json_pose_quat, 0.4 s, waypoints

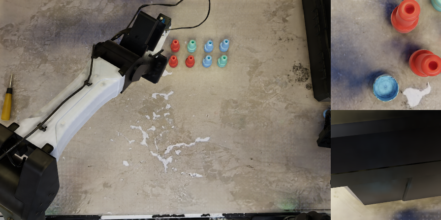R 285 -438 32, 82 -14 -55, -17 -99 0, 17. L 432 35 61, 36 -22 -91, -51 -86 0, 37. Camera 155 11 752, 21 -1 -98, -2 -100 1
{"right": {"position": [0.285, -0.438, 0.032], "rotation": [0.038, 0.878, -0.075, 0.471], "gripper": 0.017}, "left": {"position": [0.432, 0.035, 0.061], "rotation": [0.060, 0.941, -0.258, 0.209], "gripper": 0.037}}

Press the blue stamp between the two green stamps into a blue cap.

{"right": {"position": [0.274, -0.419, 0.061], "rotation": [0.038, 0.880, -0.076, 0.468], "gripper": 0.002}, "left": {"position": [0.393, 0.102, 0.093], "rotation": [0.045, 0.959, -0.204, 0.189]}}
